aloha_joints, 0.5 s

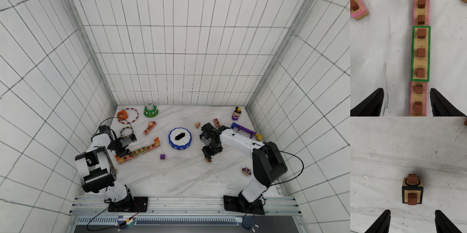R joints 35 98 67 -59 0 0, 259 -157 70, 0 1 -100, 49 -87 -1, 55. L joints 25 91 56 -48 27 85, 292 353 79, 28 -37 -88, -87 -49 -7, 56. Camera -129 61 893, 65 0 -76, 0 -100 0
[0.429, 1.595, 0.979, -0.841, 0.474, 1.479, 0.61, 0.614, 1.706, 1.172, -1.033, -0.005, 0.003, 0.60]

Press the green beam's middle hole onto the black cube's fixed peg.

[0.409, 1.626, 0.938, -0.837, 0.523, 1.480, 0.60, 0.614, 1.706, 1.172, -1.033, -0.005, 0.003, 0.60]
